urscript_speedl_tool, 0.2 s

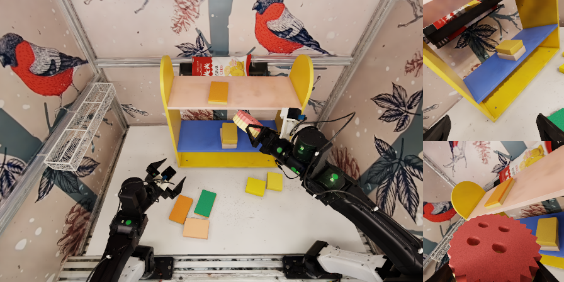R 133 466 433, -57 11 82, 66 66 37, 78. L -144 644 397, 50 17 85, 72 45 -52, 93. Camera 898, -1 77 64, 100 1 0

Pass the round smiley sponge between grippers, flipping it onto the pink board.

speedl(in_tool([0.199, -0.018, 0.111, -0.84, 0.47, -1.00]), a=5) # right
rq_move(53) # right
speedl(in_tool([-0.032, -0.118, -0.007, 0.55, -0.58, -1.21]), a=5) # left
rq_move(0) # left
